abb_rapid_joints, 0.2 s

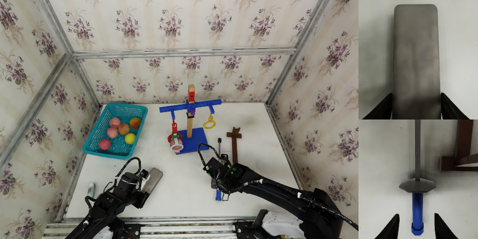R joints 48 74 47 -52 14 56, 187 -157 80, 31 -4 -95, -14 -99 0, 45. L joints -28 39 17 -36 3 3, 163 209 38, 43 -27 -86, -53 -85 1, 62. Camera -113 27 923, 63 0 -78, -2 -100 -1
T_ROB_R: MoveAbsJ [47.5,74.4,46.5,-52.3,14.2,55.6], vmax, fine, tool0;
T_ROB_R: g_MoveTo 45.4;
T_ROB_L: MoveAbsJ [-27.8,39.1,16.5,-36.4,2.8,2.9], vmax, fine, tool0;
T_ROB_L: g_MoveTo 62.0;

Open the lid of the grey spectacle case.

T_ROB_R: g_MoveTo 46.1;
T_ROB_L: MoveAbsJ [-13.4,42.7,18.7,-39.7,24.3,14.0], vmax, fine, tool0;
T_ROB_L: g_MoveTo 56.6;
